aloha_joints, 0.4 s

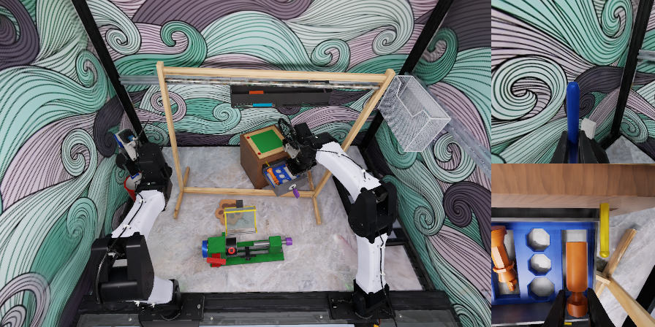R joints 21 119 114 -65 3 -5, 447 -132 168, 33 8 -94, 43 -90 8, 18. L joints 5 83 57 27 -52 1, 400 466 344, 56 83 1, 83 -56 0, 9. Camera -128 68 888, 65 0 -76, -1 -100 0
[0.082, 1.448, 0.998, 0.478, -0.907, 0.026, 0.09, 0.369, 2.083, 1.987, -1.136, 0.053, -0.085, 0.20]

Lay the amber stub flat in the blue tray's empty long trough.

[0.082, 1.448, 0.998, 0.478, -0.907, 0.026, 0.00, 0.375, 2.058, 1.898, -1.032, 0.066, -0.083, 0.14]
